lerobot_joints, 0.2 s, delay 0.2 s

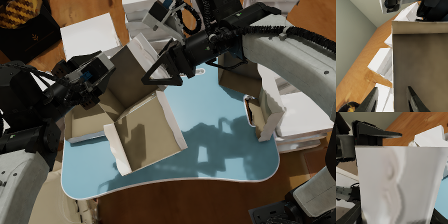R joints 14 94 75 -34 -65 -10, 330 7 242, 4 94 -34, 77 -25 -59, 74. L joints -3 74 50 4 43 56, 375 98 257, 65 -72 -25, -67 -38 -64, 40. Camera 2 -6 697, 45 0 -89, -24 -96 -13
{"right_j1.pos": 13.7, "right_j2.pos": 93.6, "right_j3.pos": 74.8, "right_j4.pos": -33.5, "right_j5.pos": -64.8, "right_j6.pos": -10.4, "right_grip.pos": 79, "left_j1.pos": -2.9, "left_j2.pos": 74.1, "left_j3.pos": 49.7, "left_j4.pos": 4.4, "left_j5.pos": 43.4, "left_j6.pos": 55.6, "left_grip.pos": 43}

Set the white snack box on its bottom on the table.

{"right_j1.pos": 13.7, "right_j2.pos": 93.6, "right_j3.pos": 74.8, "right_j4.pos": -33.5, "right_j5.pos": -64.8, "right_j6.pos": -10.4, "right_grip.pos": 76, "left_j1.pos": -2.9, "left_j2.pos": 74.1, "left_j3.pos": 49.7, "left_j4.pos": 4.4, "left_j5.pos": 43.3, "left_j6.pos": 55.6, "left_grip.pos": 0}
